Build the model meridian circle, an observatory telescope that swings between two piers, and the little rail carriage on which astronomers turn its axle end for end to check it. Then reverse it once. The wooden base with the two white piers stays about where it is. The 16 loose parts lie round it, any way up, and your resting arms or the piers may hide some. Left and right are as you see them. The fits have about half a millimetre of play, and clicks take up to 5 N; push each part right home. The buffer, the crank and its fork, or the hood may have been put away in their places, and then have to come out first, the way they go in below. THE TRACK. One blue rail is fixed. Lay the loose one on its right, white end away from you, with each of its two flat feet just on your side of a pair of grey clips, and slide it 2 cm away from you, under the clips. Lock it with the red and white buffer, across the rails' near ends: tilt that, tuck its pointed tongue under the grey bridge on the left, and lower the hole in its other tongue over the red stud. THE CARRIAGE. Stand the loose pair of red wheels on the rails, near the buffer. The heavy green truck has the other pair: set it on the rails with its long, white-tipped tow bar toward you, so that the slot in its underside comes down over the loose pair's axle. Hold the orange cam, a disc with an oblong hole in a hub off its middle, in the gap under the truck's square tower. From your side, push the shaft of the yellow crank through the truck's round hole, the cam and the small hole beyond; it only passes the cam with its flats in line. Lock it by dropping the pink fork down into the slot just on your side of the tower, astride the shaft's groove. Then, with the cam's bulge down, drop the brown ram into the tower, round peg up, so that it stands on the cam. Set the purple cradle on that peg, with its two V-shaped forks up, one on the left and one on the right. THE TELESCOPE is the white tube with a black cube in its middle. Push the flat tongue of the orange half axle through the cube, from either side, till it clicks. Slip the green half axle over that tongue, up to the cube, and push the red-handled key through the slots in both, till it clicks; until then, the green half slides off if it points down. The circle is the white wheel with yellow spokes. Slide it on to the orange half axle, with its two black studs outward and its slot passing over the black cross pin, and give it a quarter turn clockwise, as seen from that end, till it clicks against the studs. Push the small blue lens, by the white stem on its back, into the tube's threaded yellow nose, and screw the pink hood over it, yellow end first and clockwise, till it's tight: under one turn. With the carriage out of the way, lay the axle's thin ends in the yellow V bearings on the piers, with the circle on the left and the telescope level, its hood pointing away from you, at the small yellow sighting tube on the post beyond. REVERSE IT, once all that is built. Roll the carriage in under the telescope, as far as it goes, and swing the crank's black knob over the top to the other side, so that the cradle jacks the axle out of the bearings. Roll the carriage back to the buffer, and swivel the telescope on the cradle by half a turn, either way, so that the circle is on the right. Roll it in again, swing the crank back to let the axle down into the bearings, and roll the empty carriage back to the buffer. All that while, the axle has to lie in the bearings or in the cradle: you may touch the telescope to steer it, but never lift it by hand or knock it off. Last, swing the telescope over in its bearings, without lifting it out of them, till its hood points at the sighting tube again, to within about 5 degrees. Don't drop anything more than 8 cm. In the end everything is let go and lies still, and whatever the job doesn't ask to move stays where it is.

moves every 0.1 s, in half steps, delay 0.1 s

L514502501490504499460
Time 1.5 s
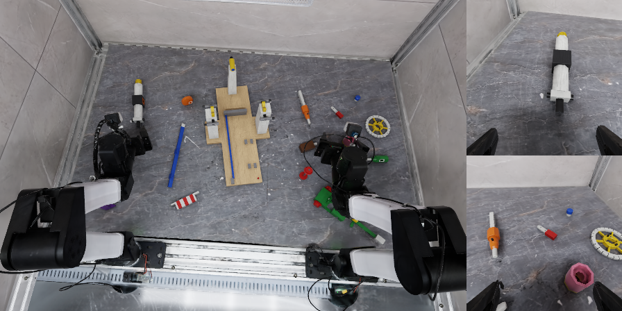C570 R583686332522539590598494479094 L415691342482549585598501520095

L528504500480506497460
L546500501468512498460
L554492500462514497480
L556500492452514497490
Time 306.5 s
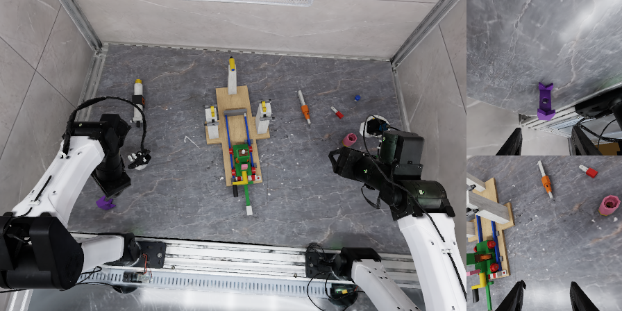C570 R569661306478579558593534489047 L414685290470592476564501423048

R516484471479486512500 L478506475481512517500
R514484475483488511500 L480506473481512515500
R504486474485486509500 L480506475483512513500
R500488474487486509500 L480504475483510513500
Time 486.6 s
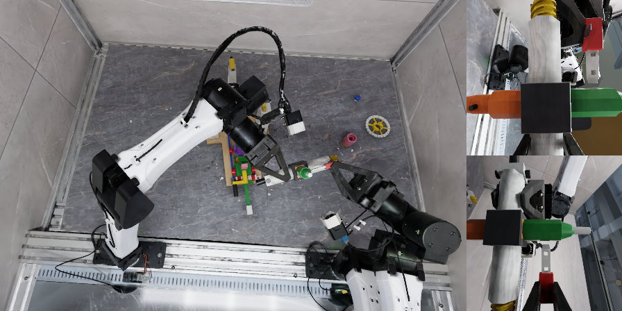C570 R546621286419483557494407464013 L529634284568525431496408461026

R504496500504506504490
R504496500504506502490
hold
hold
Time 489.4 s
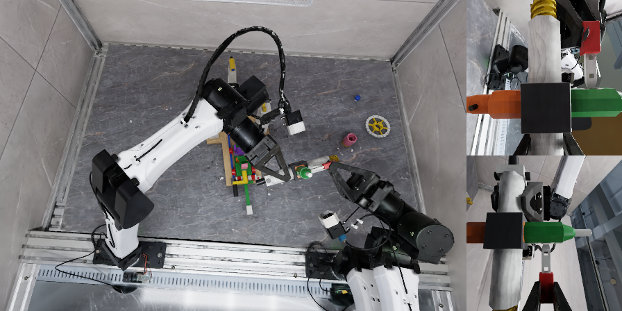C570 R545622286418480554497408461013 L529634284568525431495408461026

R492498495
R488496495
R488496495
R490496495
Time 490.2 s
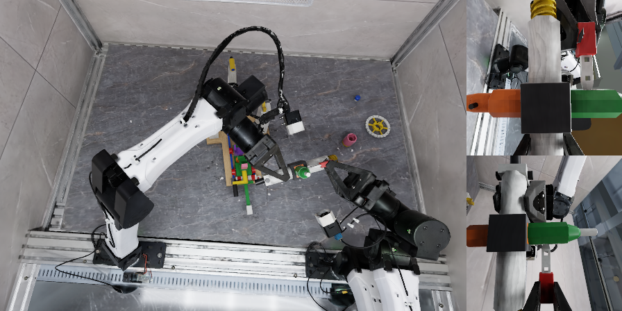C570 R544623287420479556498407463013 L529634284568525431496408462026

R491494489504494496490
R493494490504494496490
R493494490502494498490
R493494490502494498490
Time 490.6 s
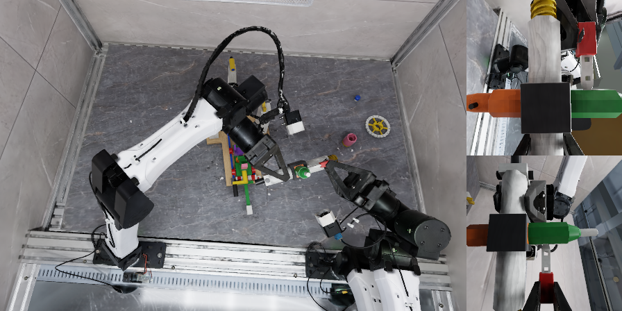C570 R544623287420480556497407462013 L529634284568525431496408462026

R493494490502494498490
R493494490504494498490
R493494490504494498490
R493494488504494498490
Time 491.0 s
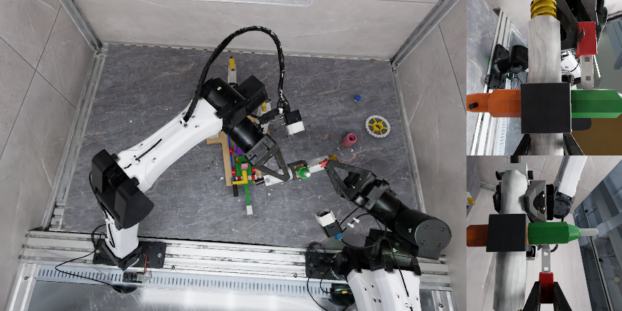C570 R544623287420480556497407463013 L529634284568525431496408462026

R497496492504496498490
R504496496
R508498499
R508498499
R508496497
R508496495
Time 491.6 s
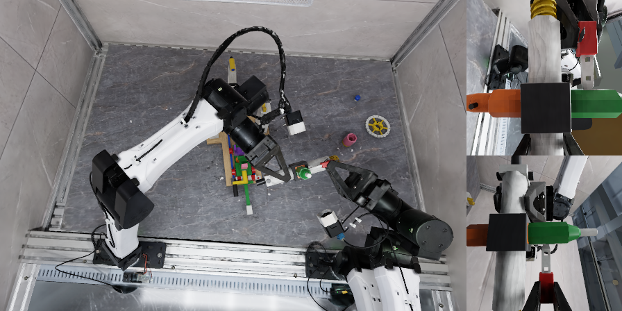C570 R545623287418481554496408461013 L529634284568525431495408461026

R508496495
R506496498 L498502504
R506496500 L498500504
R506496500 L498500504
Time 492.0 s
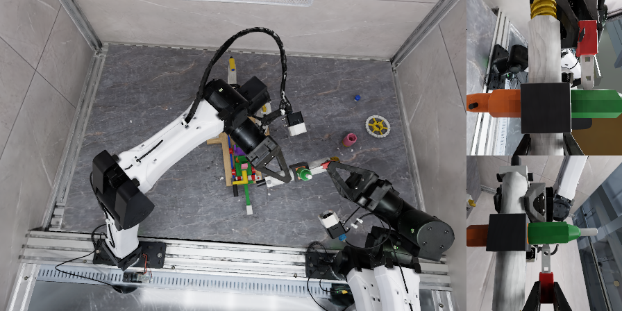C570 R545623287418481554497408462013 L529634283568525431495408461026

R506496500 L498500504
R506496500
R504498502
R506500506
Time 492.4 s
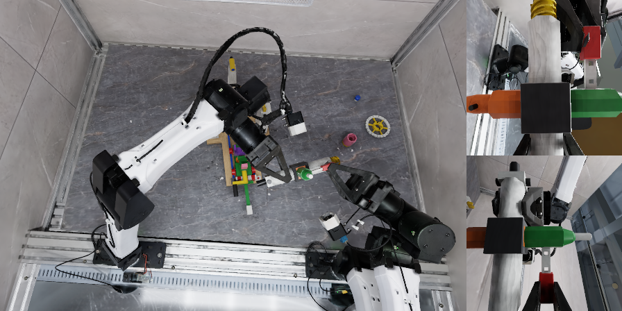C570 R545622285416481552497408461013 L530634283568525431495408461026

R507502508
R507502508
R507504508
R507504508
R507504508
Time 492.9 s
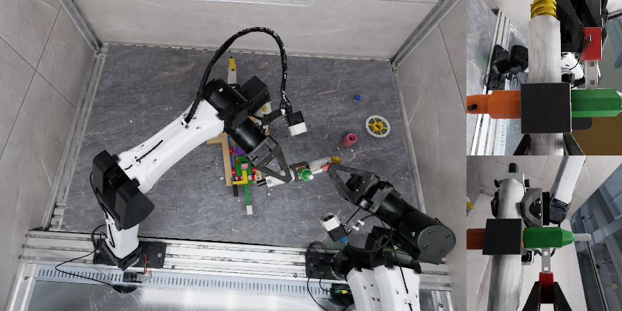C570 R545622285416481551497408460013 L530634283568525431495408461026

R505504508
R505502508
R504500506
R502500506
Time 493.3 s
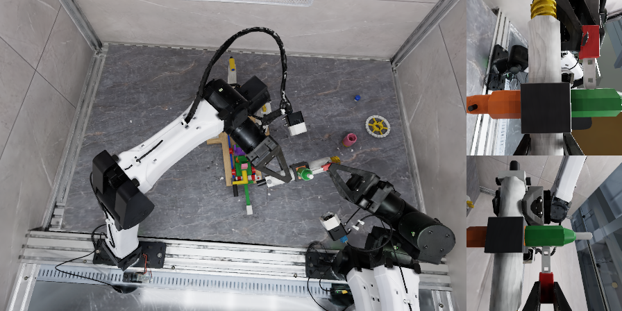C570 R545622285417480552497408461013 L530634283568525431495408461026

R502502504
hold
hold
hold
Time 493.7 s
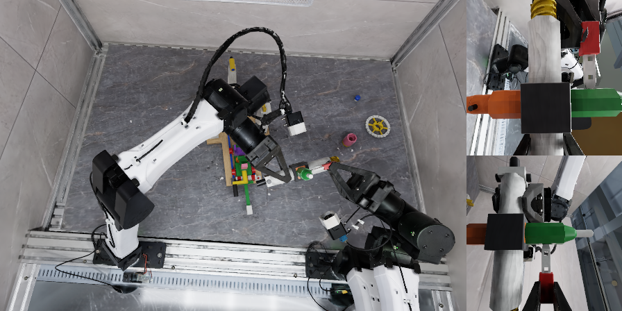C570 R545622286418480553497408461013 L529634283568525431495408461026

hold
R496500494500498498490 L502502500
R489500489 L504502500
R487500485502496498490 L504502502
R487500487504496496490 L504502502
R487502491502496496490 L506502502
R483502487502494496490 L506502502
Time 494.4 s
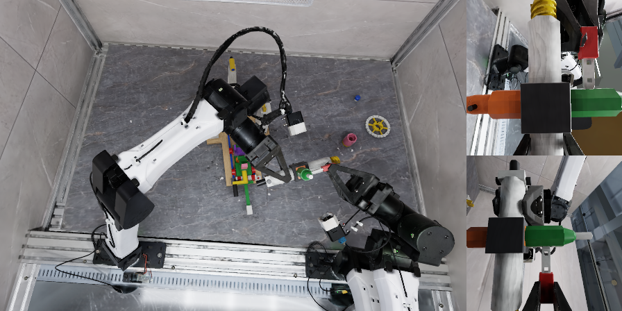C570 R545622285418480554497408461013 L529634283568525431495408461026

R481502485502492496490 L506502502
R479502485502492496490 L506502502
R479502485502492494490 L504502502
R479502485502492494490
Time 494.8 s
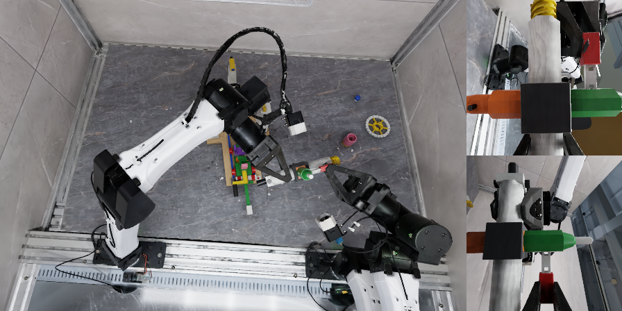C570 R544623285418479554497408461013 L530634284568525431496408462026

R481500485502492494490
R481498483504492494490
R483496483504492496490 L502496500
R485494483504492496490 L502494500
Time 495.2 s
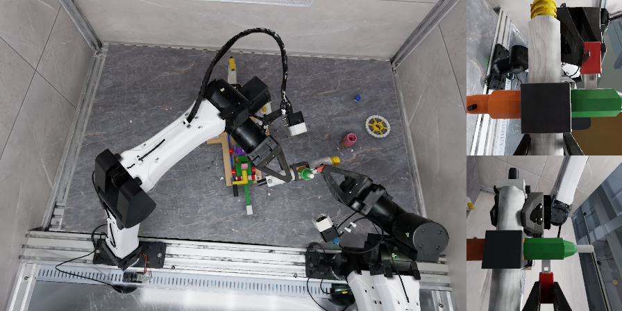C570 R542623285419480554497408461013 L530635284568526431496408462026

R487494485504490494490 L500496500
R487496485502490494490
R487496485502490494490
R487496485502490494490
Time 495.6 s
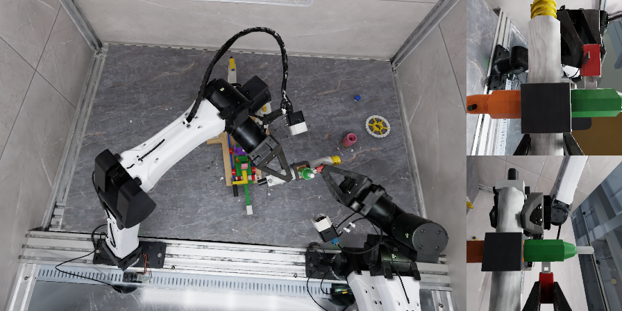C570 R542623285419479555497408461013 L530634284568526431496408461026

R489498485502490494490
R491496487502492496490
R491498487502492496490
R493498488502492498490
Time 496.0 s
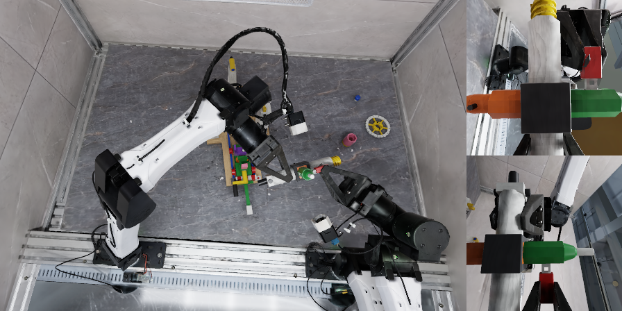C570 R542623285418481554496408461013 L530634284568526431496408461026

R493498488504494498490
R493498490504494498490
R495498490
R495498492
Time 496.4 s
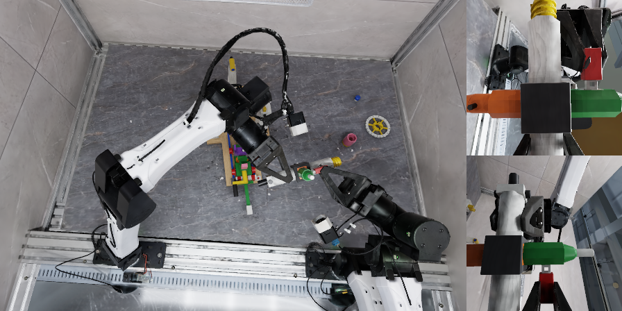C570 R541623284417481553496408461013 L530634283567526431495408461026

R495498492
R496498494
R498498494
R498498494
R498498494
R498498494
R498498494
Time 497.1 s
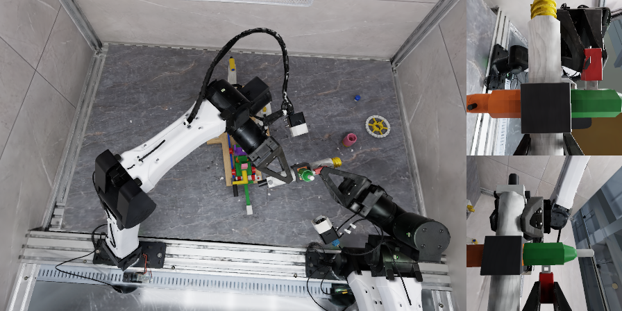C570 R541623284417481553496408461013 L530634283567525430495408461026

R498500496
R498500496
R498500496
R498500496
R498500496
R498500496
R498500496
R498500496
R496502494498500500490 L500502502
R491504493498504500490 L502502500
R489504493 L502502500500500500490
R487506493498500498490
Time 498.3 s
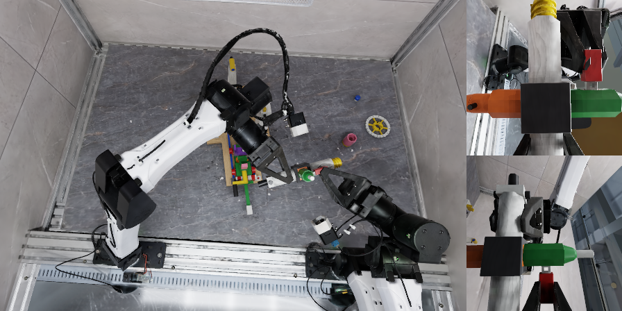C570 R541623283418481553496408460013 L530634283567525430495408462026

R488506495 L502502504
R485508493496496498490 L502502506
R485508491496494496490 L504502506
R485510491496494496490 L507502508502500498490
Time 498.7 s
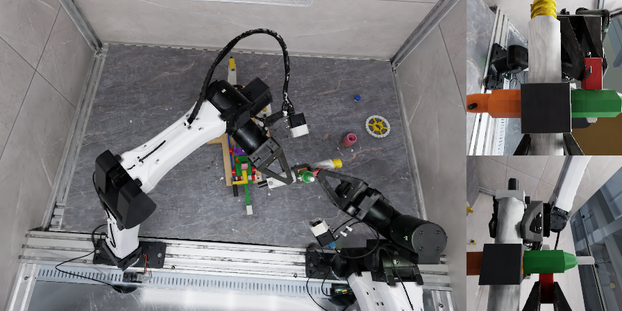C570 R539623283418480553496409460013 L530634282567525430495408462026

R487508491496494496490 L507502508
R487508491496494496490 L507502508
R489510491494492496490 L509504507
R489510491494494496490 L509504507
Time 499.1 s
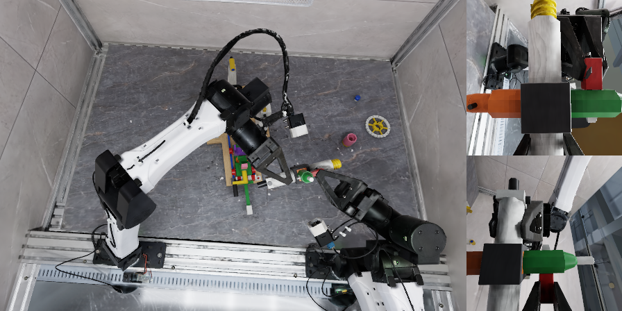C570 R539623282418480553496409459013 L530634282567525430495408462026

R489510491494494496490 L509502509
R489510491494492496490 L509504509
R489510491494492496490 L509502509
R489510493494492496490 L509504509
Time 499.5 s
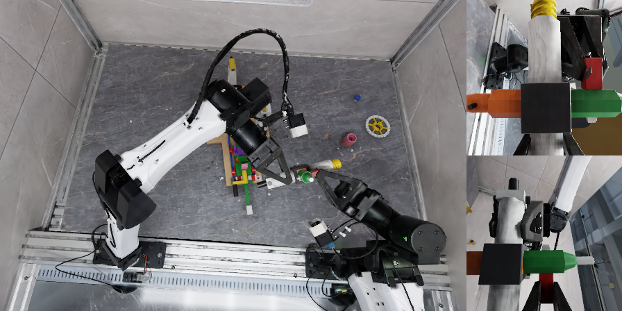C570 R539623282418480553496409459013 L530634282567525430495408462026

R489510493494492496490 L509504509
R489510493494492496490 L509504509
R489510493494492496490 L509504509
R489510493494492496490 L509504509
R489510493494492496490 L509504509
R489510493494492496490 L509504509
R489510493494492496490 L509504509
R491506491498492496490 L506502506
R491504489502492498490 L502502502500500498490
R493502490502494498490 L502502500
R496500494502496498490
R496500494502496498514 L500502500
R496500494502496500509
R498500496500498500506
R514498521496514504500 L501504488
R521500537493524509500 L502504476498506504490
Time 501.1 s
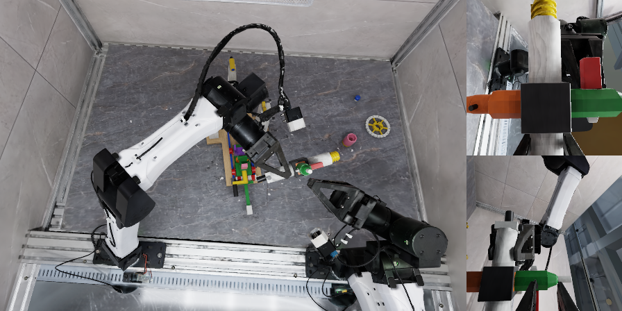C570 R536623276411482541498411455021 L530633286569525432494408461026

R523500542491528509500 L500506478496506504490
R525500544491528509500 L501506480496506504490
R525498544491528509500 L499504486
R523496539495526508500 L498504494
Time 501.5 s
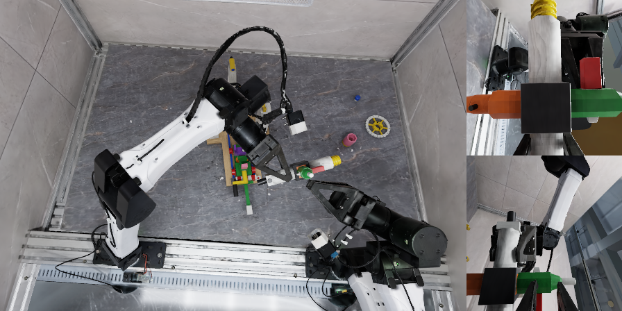C570 R536623276411482541498410456021 L530634283568525431494408462026

R520494535497522508500
R518494529498520506500
R514494523500516506500 L502504504
R511496517500512504500 L504502504
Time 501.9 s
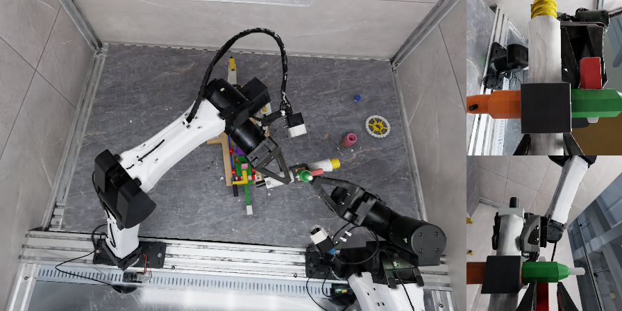C570 R537623279414481547497409458021 L529634282567525430495407462026

R507496510500506502500 L504502504
R502498504 L502502504
hold
hold
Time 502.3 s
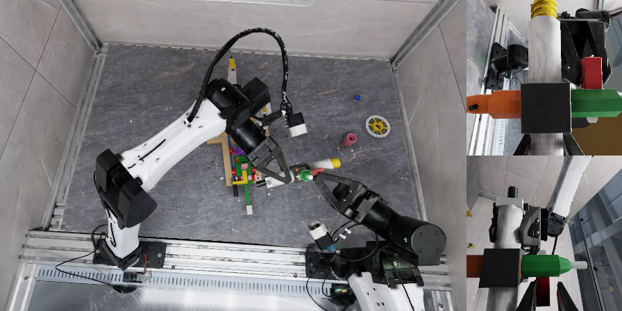C570 R538623281416480551496409459021 L530634283567525430495408462026

R512502495
R524504492500500500500
R527506488498498500500
R513510479498490498500
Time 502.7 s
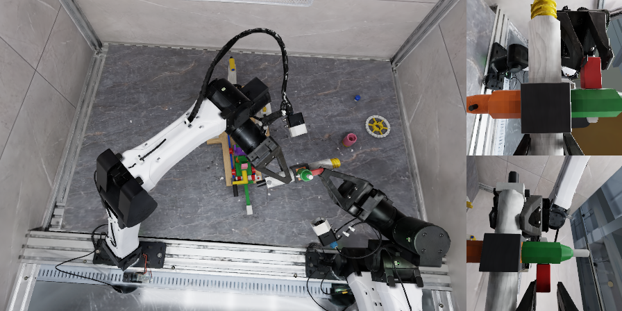C570 R542622283419480556494409459021 L530634283567525430495407462026

R502512472498486498500
R500510472498486498500
R502512474496486498500
R504512476496488498500
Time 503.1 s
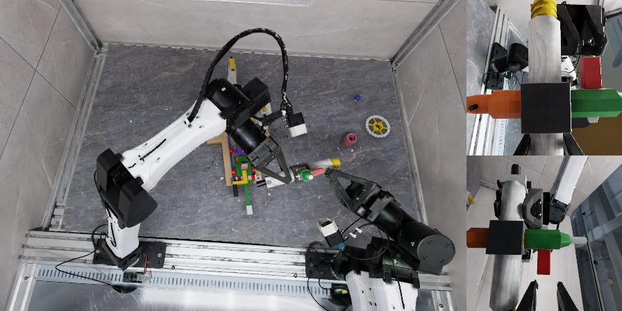C570 R545623282420480556494409459021 L530634283567525430495407462026

R504514478496488498500
R503516480494488498500
R497518484494488498500
R493514484494488498500
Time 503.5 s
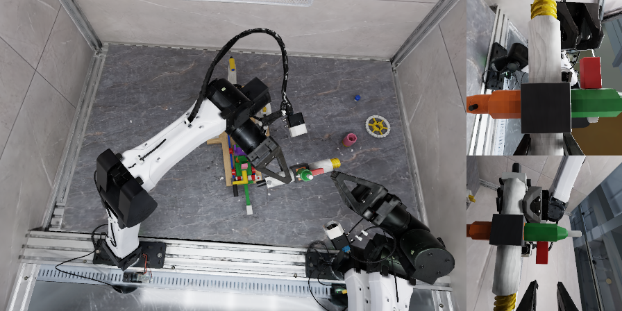C570 R548623281420480556494409458021 L530634283567525430495407462026

R489514487494488498500
R493518492492492501500
R496520496490494501500
R496522498490494501500
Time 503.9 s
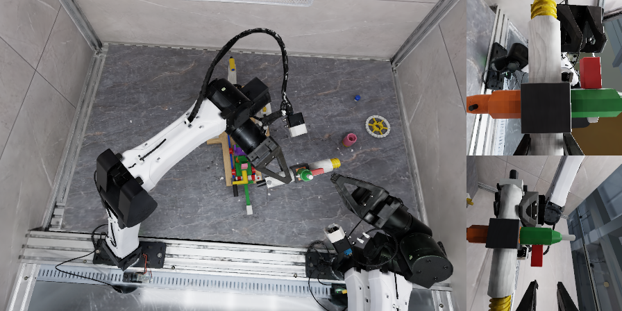C570 R547622279418479553495410457021 L530634283567525430495407462026

R496516498492496501500
R498510500
R500506500
R500504500
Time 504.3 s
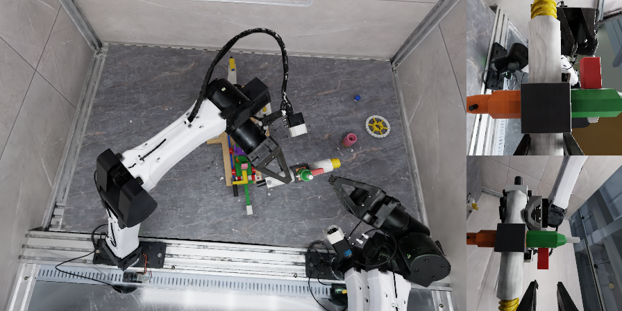C570 R547624279417481552495409459021 L530634283567525430495407462026

hold
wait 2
L491514489500502506490
L481528479499504510490
L466546466499506516490
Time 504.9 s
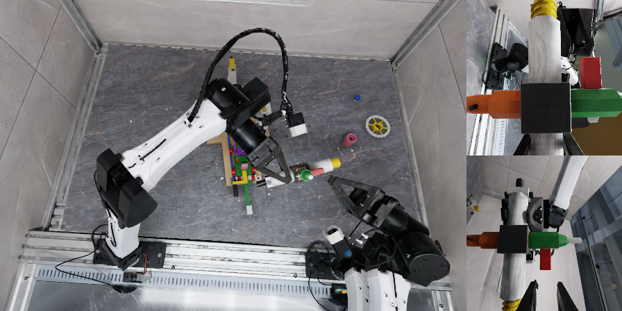C570 R547625279417481552496408460021 L530634283567525430495408462026

L453558453498508524490
L440556442502512526490
L431546435508516526490
L442522448509512517490
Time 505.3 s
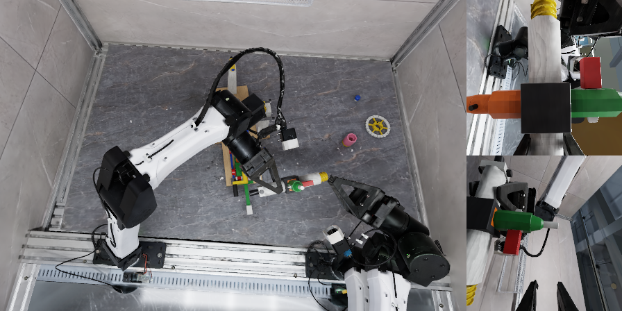C570 R547625279417481552496408460021 L525645278562527426502405468026

L439520458516512521490
L435526466520514525490
R504504506496504502540 L434528481524512528490
R511508509492506507540 L437528494528510530490
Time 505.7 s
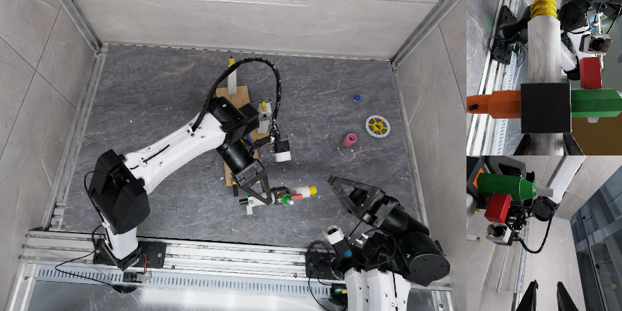C570 R547625279417481552496408461030 L520649274556534425507407463026

R519514517487512511540 L442522508532508530490
R526520524483516515534 L447514520536506530490
R528520528481518517524 L450506532538502527490
R532522532479520521508 L452502535540500527490
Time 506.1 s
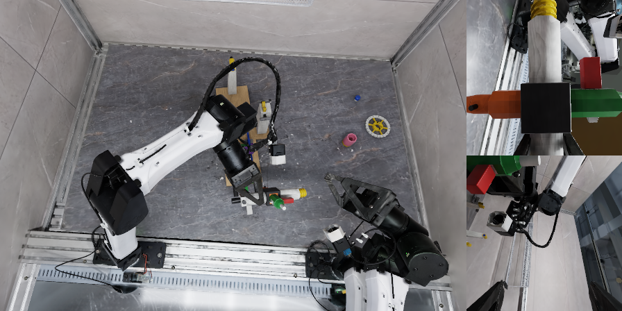C570 R549627281420482557497406465089 L516653276550548428514414452026

R535522536478524524500 L453502537538498529490
R537524538476524524500 L453500539538496529490
R539522537476524524500 L453494545538494527490
R541526541476526524500 L453494549536490528490
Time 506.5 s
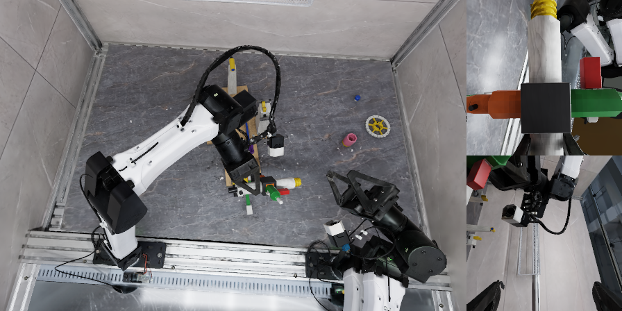C570 R553629284427481565503403475092 L514654282547563438520424438026

R541526541477526522500 L451492552536488528490
R539526537477526522500 L454490553538486527490
R537528538477524522500 L454488555538486527490
R537526538477524522500 L454486557538484527490
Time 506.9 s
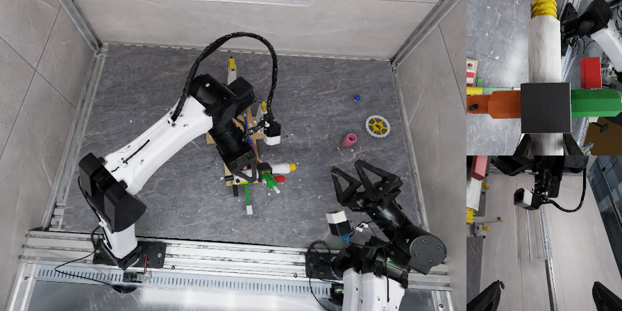C570 R558633289437482575512402486092 L512653290545575451527436428026

R537528536479524519500 L452484560536482528490
R537530536477524520500 L450488560536480528490
R537530536477522520500 L450488562536480528490
R535532536475522520500 L450488564536478528490
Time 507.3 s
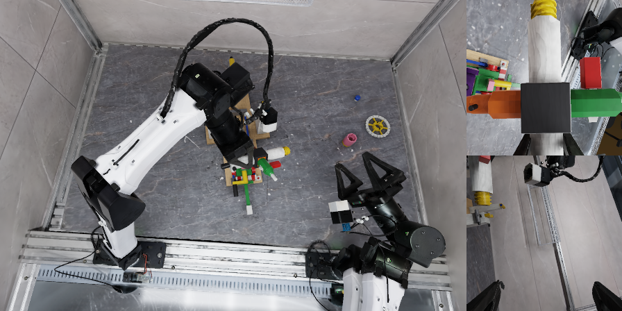C570 R563636294448484584520402494092 L509650298542584465536449422026

R534532534475522520500 L450482566536478526490
R532528532477520520500 L449482568536476526490
R534524530479520519500 L447482568536474526490
R532522530479520519500 L447484568534474526490
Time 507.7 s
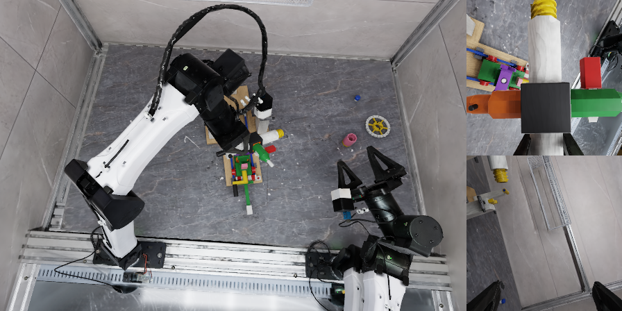C570 R568641299458491590529404504092 L506646307540590481544463418026

R530518528479520517500 L447482568536472524490
R530514526481520517500 L447478568536472524490
R530508526483520517500 L447478568536470524490
R530500528485520515500 L447468570540470521490
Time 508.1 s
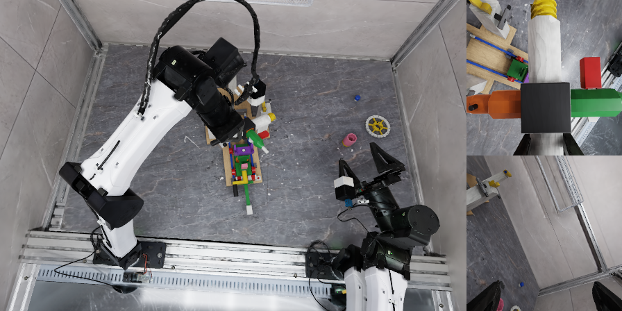C570 R573648303469500595539409513092 L502643314536593496553476419026

R528496528485520515500 L445466570540470521490
R528494528487520515500 L445462568540470521490
R530494526487520515500 L446454562542474521490
R530496526487520515500 L448452556544476521490
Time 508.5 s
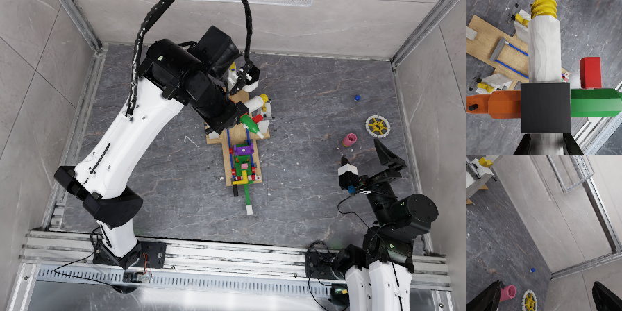C570 R578653308479510597549415519092 L498637321532594513560490421026

R528494528487518515500 L451456546542482523490
R526492528489518515500 L454454535544486523490
R526492528489518515500 L461444523544494521490
R526490528489518515500 L471440510545502519490
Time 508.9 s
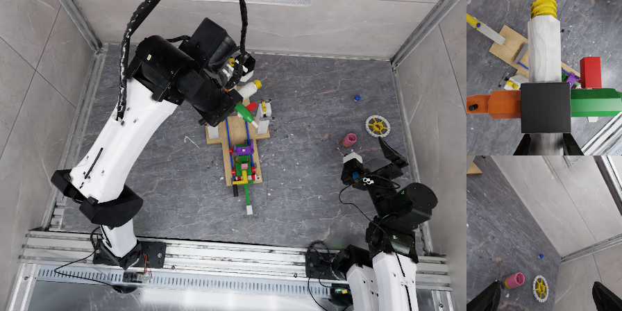C570 R583657311489520597558422523092 L494633325526593526564503423026

R526488530489518515500 L474430498545508517490
R526488532491518517500 L473426492545512517490
R524490532491518517500 L475428488543514515490
R524490532491518515500 L475434486541516515490
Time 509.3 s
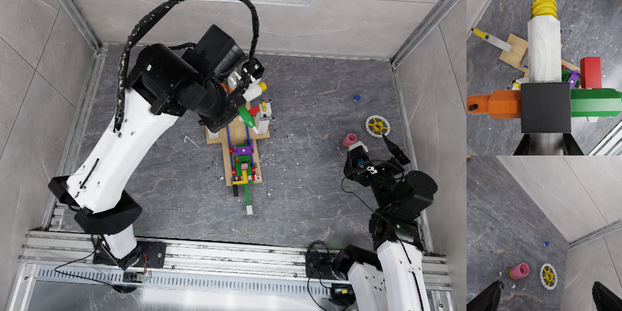C570 R588661315497531595567430525092 L496628322524591533555516418026

R524488534491518515500 L475436484541516515490
R524486534491518515500 L475440484539516515490
R524488534491518515500 L475446484537516515490
R524490534491518515500 L475452486537516517490
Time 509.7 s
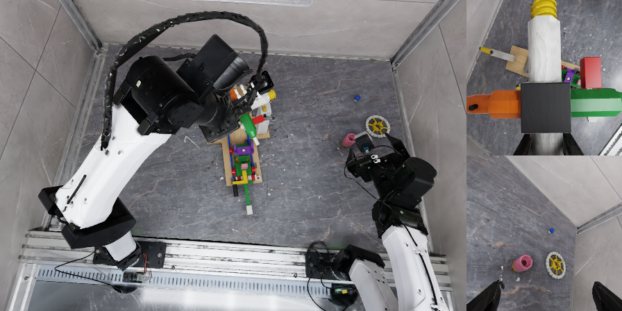C570 R593666319504542591576440525092 L497623315527588539541526413026

R522492535491516515500 L473456488535514518490
R518490531493514513500 L473458492533510516490
R516484529495512510500 L472458498533506512490
R510478521500508506500 L468464506529498510490
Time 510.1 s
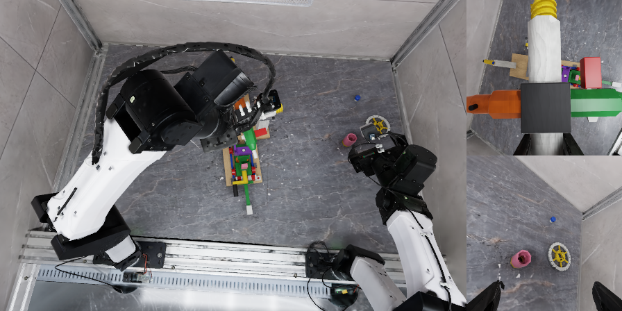C570 R597669322509551586582448522092 L499620309528587541527534410026

R508478522502506506500 L469464510529496508490
R506480522502506506500 L471464510528496506490
R508480526500506506500 L472464508528498506490
R508478526502506506500 L472462508528498506490
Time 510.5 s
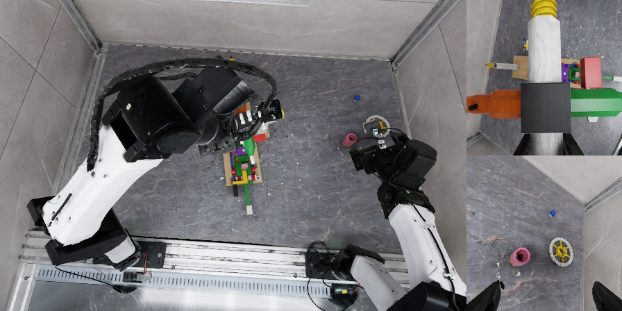C570 R599671324511555583585452520092 L498619307528586542520538410026

R510478525502506506500 L475460510528498504490
R506476522 L475462514526494502490
R501474520 L473466518524492502490
R497470518508498499500 L471466520524488500490
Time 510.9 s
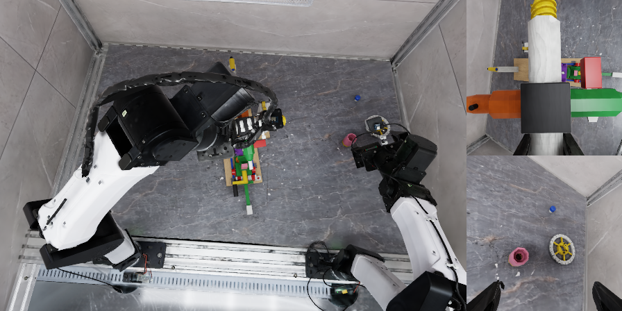C570 R601672325513558580588455519093 L498618305529586543515540410026

R497470518508496499500 L471468522524488500490
R497470518508496497500 L471468522524486500490
R497468518508496497500 L473468522522486500490
R497474516508496497500 L480468523522488498490
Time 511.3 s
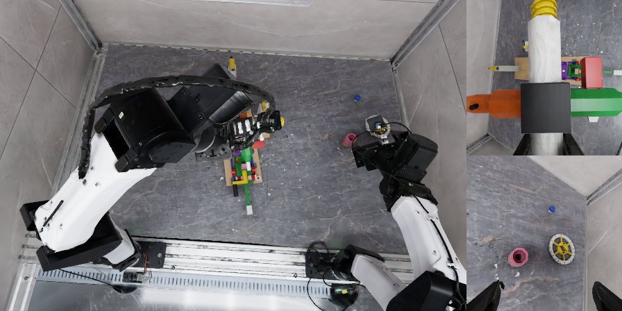C570 R601671325513558581588455518093 L497618305528585544514542410026

R497484510506498500500 L486476523518488499490
R496494504 L491484521514490501490
R496496504 L495494516508492501490
R496496504 L499500510504494502490
